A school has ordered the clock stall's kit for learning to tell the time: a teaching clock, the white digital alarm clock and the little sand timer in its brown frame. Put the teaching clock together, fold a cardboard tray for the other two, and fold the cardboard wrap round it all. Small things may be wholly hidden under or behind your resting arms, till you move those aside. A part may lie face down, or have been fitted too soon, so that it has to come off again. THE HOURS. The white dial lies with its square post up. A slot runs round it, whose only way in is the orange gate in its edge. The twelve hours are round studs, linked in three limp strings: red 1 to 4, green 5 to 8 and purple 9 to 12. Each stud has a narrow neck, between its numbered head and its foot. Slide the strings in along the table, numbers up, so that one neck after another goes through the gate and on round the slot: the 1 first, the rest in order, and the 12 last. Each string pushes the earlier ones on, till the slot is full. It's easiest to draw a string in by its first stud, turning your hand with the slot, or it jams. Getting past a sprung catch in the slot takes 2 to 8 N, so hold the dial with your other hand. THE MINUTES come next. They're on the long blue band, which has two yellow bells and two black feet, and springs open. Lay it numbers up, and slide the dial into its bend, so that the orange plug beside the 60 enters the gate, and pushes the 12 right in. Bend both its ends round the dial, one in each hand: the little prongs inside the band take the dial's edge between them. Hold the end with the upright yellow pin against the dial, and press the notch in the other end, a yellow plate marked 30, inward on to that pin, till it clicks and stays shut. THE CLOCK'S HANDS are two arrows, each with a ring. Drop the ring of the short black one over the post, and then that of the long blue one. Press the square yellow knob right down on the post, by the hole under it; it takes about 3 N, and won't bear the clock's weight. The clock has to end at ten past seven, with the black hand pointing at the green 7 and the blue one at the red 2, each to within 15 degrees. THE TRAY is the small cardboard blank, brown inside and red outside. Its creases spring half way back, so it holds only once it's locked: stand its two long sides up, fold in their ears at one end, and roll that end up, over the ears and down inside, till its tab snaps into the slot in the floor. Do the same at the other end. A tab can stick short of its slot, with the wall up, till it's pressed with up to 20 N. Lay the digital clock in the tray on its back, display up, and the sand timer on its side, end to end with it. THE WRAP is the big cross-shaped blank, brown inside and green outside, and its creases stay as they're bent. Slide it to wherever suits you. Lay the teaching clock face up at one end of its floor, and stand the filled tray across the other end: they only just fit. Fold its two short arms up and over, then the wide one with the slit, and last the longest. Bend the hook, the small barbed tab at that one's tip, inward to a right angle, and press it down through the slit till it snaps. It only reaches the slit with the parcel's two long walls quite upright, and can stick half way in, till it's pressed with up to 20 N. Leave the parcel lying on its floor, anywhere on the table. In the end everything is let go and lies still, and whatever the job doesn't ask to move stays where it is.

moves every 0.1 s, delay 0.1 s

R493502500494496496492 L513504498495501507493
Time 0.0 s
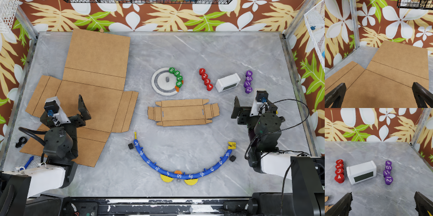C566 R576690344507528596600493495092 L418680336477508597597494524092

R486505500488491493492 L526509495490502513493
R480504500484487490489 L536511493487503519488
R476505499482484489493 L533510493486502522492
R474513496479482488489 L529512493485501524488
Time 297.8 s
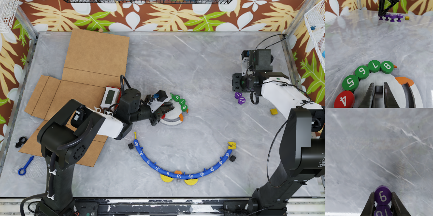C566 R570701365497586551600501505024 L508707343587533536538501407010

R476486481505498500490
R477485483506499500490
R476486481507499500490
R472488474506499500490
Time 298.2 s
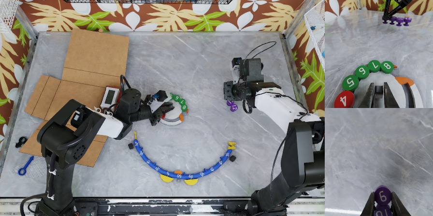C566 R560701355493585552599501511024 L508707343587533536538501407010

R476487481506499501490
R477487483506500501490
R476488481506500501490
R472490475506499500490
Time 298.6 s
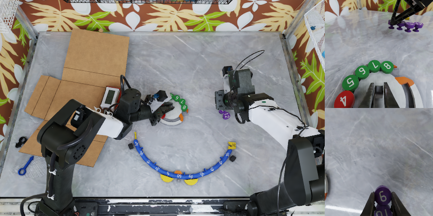C566 R552701348491584554599502514024 L508707343587533536538501407010

R477489481505500500490
R478488482506500501490
R478489480506501501490
R474491473505500500490
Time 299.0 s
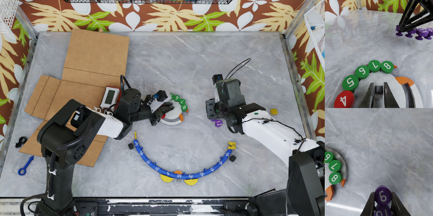C566 R543700340488583555598502519024 L508707343587533536538501407010

R478490480505500501490
R480491482505501501490
R479492479505502501490
R477493476505501500490
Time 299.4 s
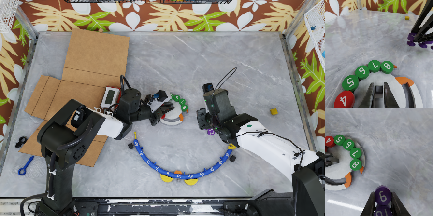C566 R534700332485582556597501524024 L508707343587533536538501407010

R479492480505501501490
R487496486505503501490
R491500489505503501490
R492502490505503501490
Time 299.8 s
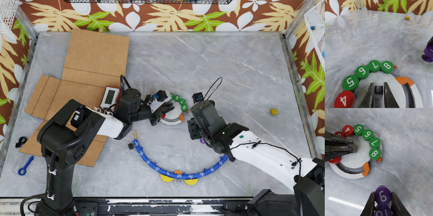C566 R527702324483581556596501528024 L508707343587533536538501407010

R491500493505502501490
R492498496505503501490
R494498498505503501490
R496500497504503501490
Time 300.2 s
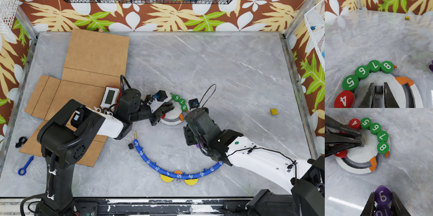C566 R523703322481580558596502529024 L508707343587533536538501407010

R497502497503503500490
R497502497503502500490
R496502497503502500490
R499501498503502499490
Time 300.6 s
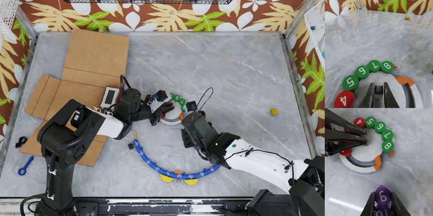C566 R522704321481579558596502529024 L508707343587533536538501407010

R500500499503503499490
R502499501502503499490
R502499501502503500490
R503499501502502499490
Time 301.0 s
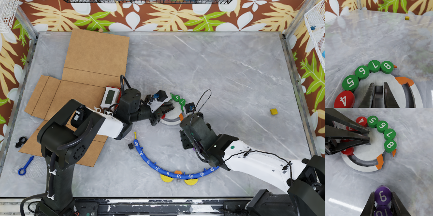C566 R521704320481578559596501529024 L508707343587533536538501407010

R503499501502502499490
R502499500
hold
hold
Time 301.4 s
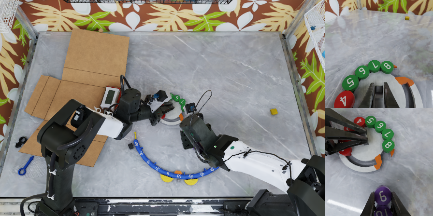C566 R522704320483578560596500528024 L508707343587533536538501407010

hold
hold
hold
hold
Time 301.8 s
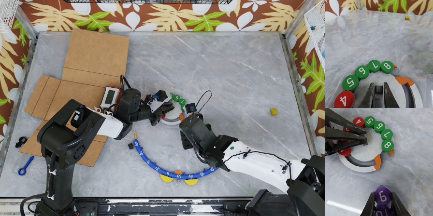C566 R522704321483578561596500527024 L508707343587533536538501407010

R500506499
R501514498
R500516499
R499515501
R496507506
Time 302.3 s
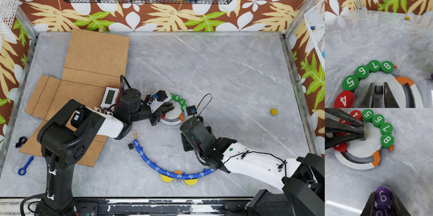C566 R522707320483578561596500527024 L508707343587533536538501407010

R497506506
R499505509
R499503512
R499501513
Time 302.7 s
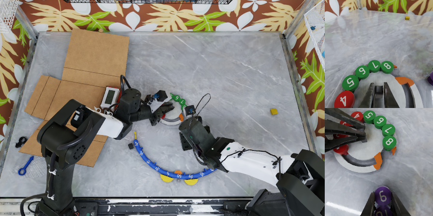C566 R522708321483577561596500527024 L508707343587533536538501407010

R500500514
R499501513497497500490
R497501512495497499490
R495501510494497499490
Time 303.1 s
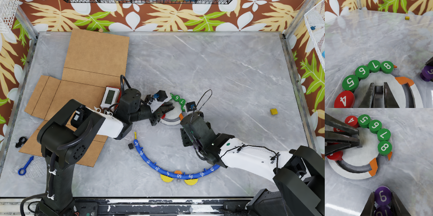C566 R522709326484578560597500526025 L508707343587533536538501407010

R494502508493497499490
R496503507492497498490
R497504506492497498490
R498503503494497498490
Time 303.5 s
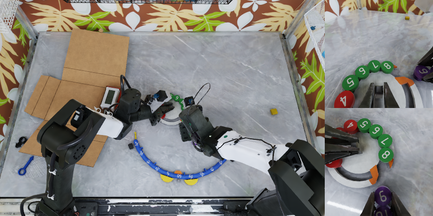C566 R521709328484581557596501526025 L508707343587533536538501407010

R499503500495497499490
R499503499496498499490
R499502500497498499490
R498501501497498499490
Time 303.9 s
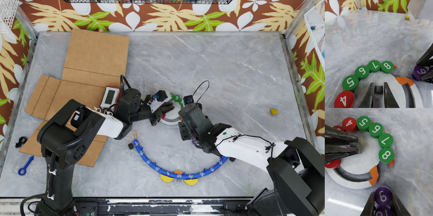C566 R521709328484582555596500527025 L508707343587533536538501407010

hold
hold
hold
hold
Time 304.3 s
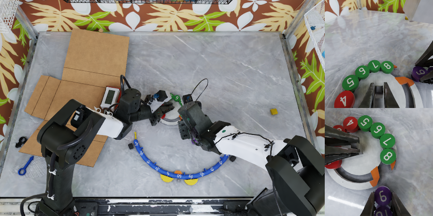C566 R521709328484583553596500529025 L508707343587533536538501407010

hold
hold
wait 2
R500500505500501500490
R499501509499502500490
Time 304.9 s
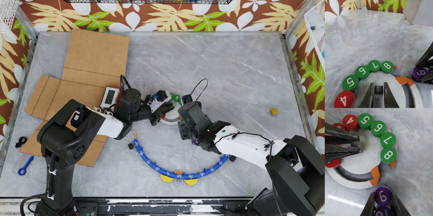C566 R521709328484583553596500529025 L508707343587533536538501407010

R498501514
R497501515
R496501515
R496500514
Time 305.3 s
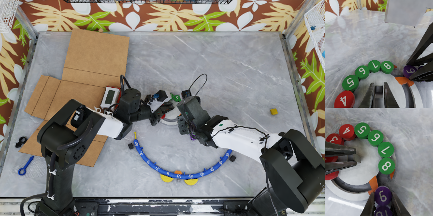C566 R520709334485584553596501527025 L508707343587533536538501407010

R495500514
R496501514501499500490
R497502514501502500490
R498502515501506500490
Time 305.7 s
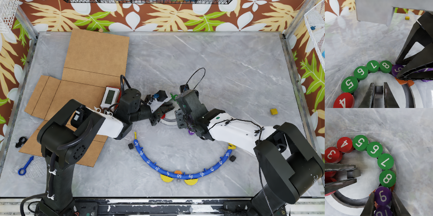C566 R519710339485584553596500527025 L508707343587533536538501407010

R498500518501512501490
R501501519502518501490
R501501519502518501490
R501501520503515500490 L502500497
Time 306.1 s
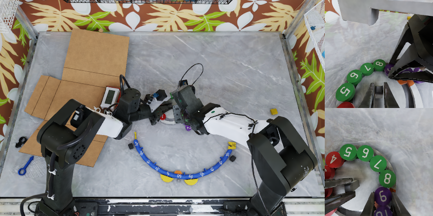C566 R518710344490584554599501516025 L507707344586533538539501408010

R498501519504510500490 L502500497
R495501518505505501490 L502500497
R494501514505497501490 L502500497
R493500512504491501490 L501500498
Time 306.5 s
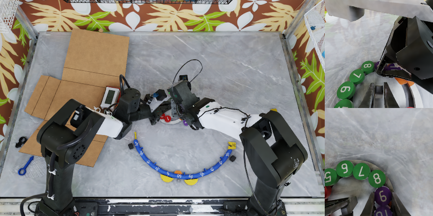C566 R517710349494582556599500511024 L507707344586533538540501408010

R492501510504486501490 L503500499
R489500509504483502490 L504500500
R490501508504483502490 L507500501
R493501507504484502490 L510500502
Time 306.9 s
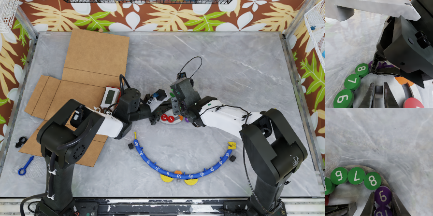C566 R516710351487582556597499523024 L508707344587534537539501408010

R496501507505486503490 L513499503
R498500506506488503490 L515500504
R500500506506489503490 L517500503
R503501505505489503490 L517500503
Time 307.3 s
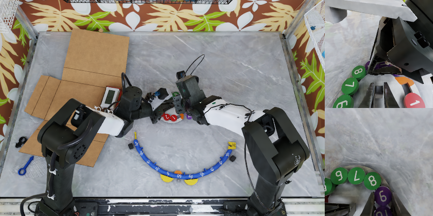C566 R517710354480579557594499534025 L509707345586534537539502408010

R503501503505488503490 L514500502
R502501502505487502490 L512500501
R498501502504483502490 L510500500
R496501502504480501490 L509500500
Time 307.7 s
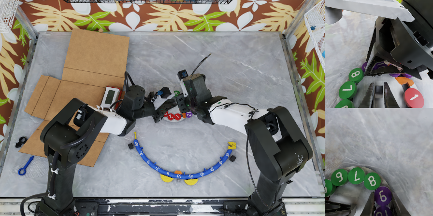C566 R518710356470577556588501547025 L511707346586535537539502408010

R494500502504477501490 L509500499
R491500503504475501490 L508500499
R490500503504474501490 L507500499
R490501502503473501490 L505500499
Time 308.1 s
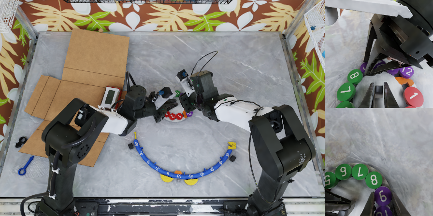C566 R518709357459576550577500564025 L512707346586534537539502408010

R491501500502480501490 L503500499
R492501499502486501490 L502500499
R493502498502492501490
R493502498501495501490
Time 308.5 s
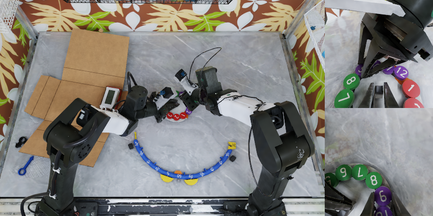C566 R517709357453576545569499573025 L513707346587534537539501408010

R494502498500496502490
R494502498500497502490
R495502498500498502490
R496502498
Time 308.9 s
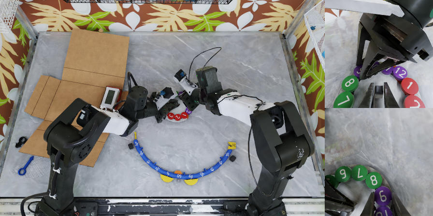C566 R517709357452575545567499574025 L513707346587533537539501408010

R498502499
R499502499
R499502499
R500503499
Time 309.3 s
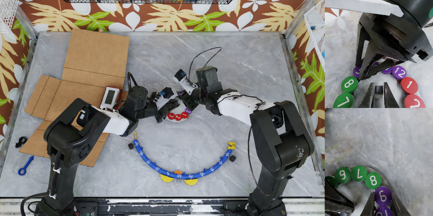C566 R516709357451575545567499574025 L513707346587533537539501408010

R500503499
R500502498
R500502498
R501502498
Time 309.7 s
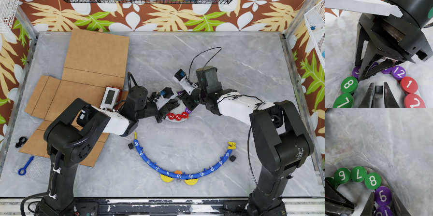C566 R516709357451575545567499574025 L513707346587533537539501408010

R501502498
R501502498
R501501499
R500499500 L500500500
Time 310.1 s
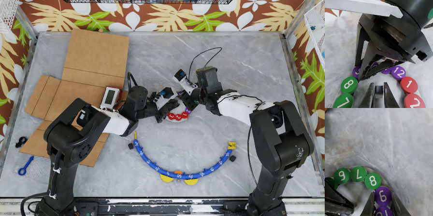C566 R516709357451574545567499574025 L513707346587533537538501408010

R500499500499500499514
R500499500499500499510
R500499500499500499509
R500495501
R501494501
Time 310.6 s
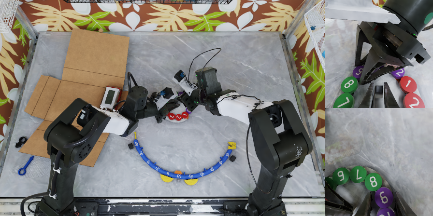C566 R516710357451575544567500574035 L513707345587533536538501407010

R500494501
R500494501 L500500501500499500514
R500494501 L500500501500499500510
R501494502 L500500501500499500508
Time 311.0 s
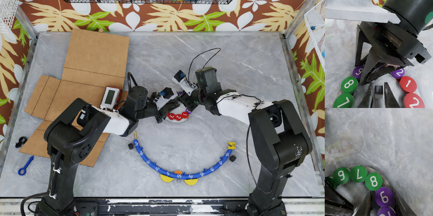C566 R516710357451576543567500574035 L514708345587534536538501407021

R501494502 L499499502
R501494502 L498498503
R501495502 L498498503
R501495502 L498498502
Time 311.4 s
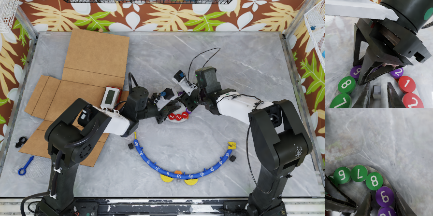C566 R516710357451576543567500575035 L514708345587534535537501407021

R500495502 L498498502
R500487502 L495491501
R500481502 L492484499
R500473502 L484473495
R500469501 L477462492
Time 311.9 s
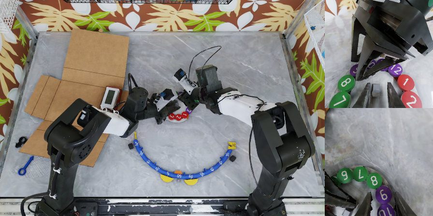C566 R516704358451575545567499574035 L511706343587535536538500408021

R501473499 L475466491497495503500
R501479497 L476477488492491506500
R501491494497494494500 L478493484487487509500
R501500491497488489500 L476504483483484512500
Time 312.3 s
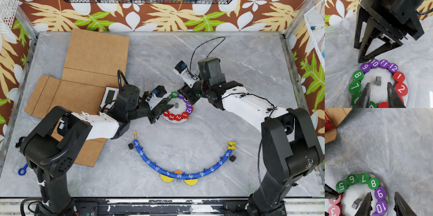C566 R516696358451574545566498575035 L505698341583538541545498411021

R500505489497483486500 L475507483483481512505
R500510487497480484500 L475505483484480512505
R500516485495478483500 L473505484485478511505
R501521484494477483500 L472505484486476511500
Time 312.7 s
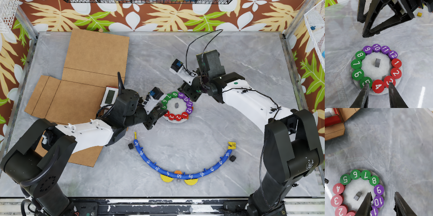C566 R515691357453579539552488585035 L499699335570553547560490421025

R502525483492477483500 L471505484487475510500
R502526481492476483500 L470505484488474510500
R502525481492476484500 L469504485490473510500
R502523481492475484500 L468503485491472509500
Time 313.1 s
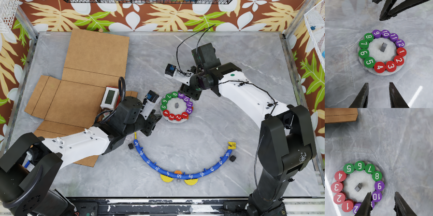C566 R514692355457586528530484594035 L493700330554565554577488437026

R502523481491475485500 L467503484493471509506
R502522481490475486500 L465503484494471508506
R503523479489474487500 L465503484496470508505
R504523478489474487500 L464502484497469508500
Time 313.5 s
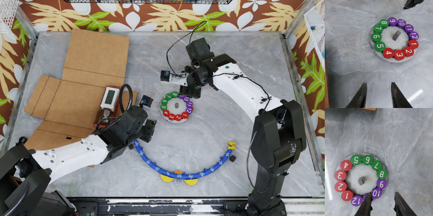C566 R513692353463591517505483599035 L486701324535571560590490458032

R504523477488474488500 L464501484499469507500
R504522477488473489500 L462500484501469507500
R504522477487473490500 L461499485503469507500
R505522476487473490500 L461499485505469507500
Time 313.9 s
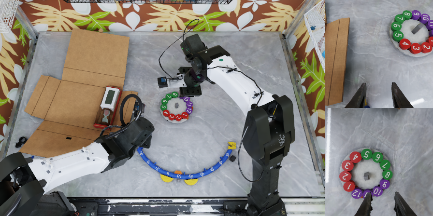C566 R513693351468595506479487597035 L480702319515574566598495483033

R505521478488480492500 L461498484507469506500
R505520480489488494500 L460497484508469506500
R506519483490494495500 L466496489507476506500
R505518487491497496500 L467497491507478506500
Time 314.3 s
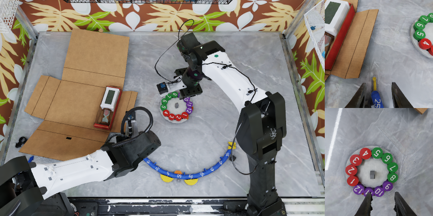C566 R513694348472596498464492593035 L474703314496571570600497508033

R504518489492498496500 L469497491508480506500
R503518490492499497500 L472497490508482507500
R503517491493500497500 L477496493507486506500
R501510494496500498500 L479495495506488506500
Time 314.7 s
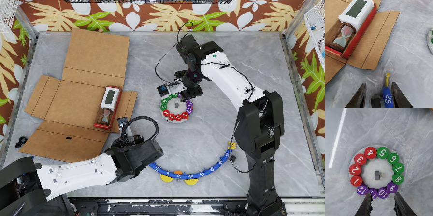C566 R514698346475596492462498592035 L468704311483567572597498525033

R500503496 L481493496507489506500
R500500498 L482493495507490506500
L483493495507490506500
L483492496507490506500
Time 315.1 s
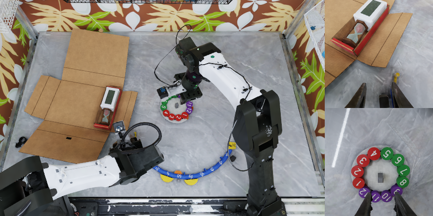C566 R514698346475596491462499592035 L465704310477564573595498532033

L484491496507491506500
L487491498506493506500
L489490499504496506500
L491490501503498505500
